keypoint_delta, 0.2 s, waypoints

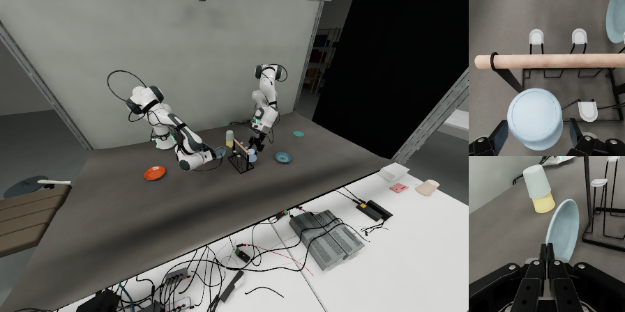R -165 699 933, 34 38 86, 84 28 -46, 4. L 136 693 931, -39 89 -22, -49 1 87, 78. Camera 828, 0 62 78, 100 0 0

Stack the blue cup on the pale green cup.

R500500500504501498496499502 L497505491492498502496498494
